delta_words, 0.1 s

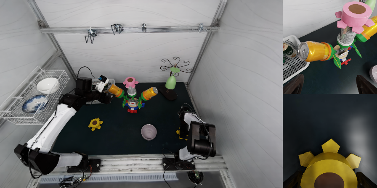R 330 861 348, 26 97 -4, -21 1 -98, 87. L -212 558 486, 47 58 67, 82 -1 -57, 88. Camera 882, 0 76 65, 100 0 0

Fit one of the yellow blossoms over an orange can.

R right 0 close 3 L right 0 tipaway 0 open 1
